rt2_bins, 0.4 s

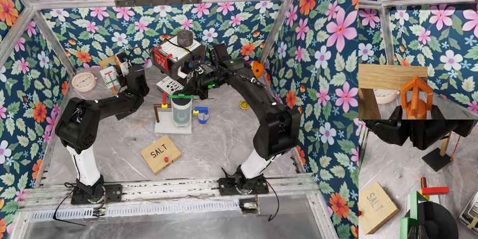R 314 -75 269, 8 81 -57, 99 -12 -3, 0. L 487 199 259, 81 58 0, 58 -81 -1, 29. Camera -188 -35 875, 53 -2 -85, -5 -100 -1

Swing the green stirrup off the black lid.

0 128 128 128 128 128 129 255 128 128 128 128 128 128 170
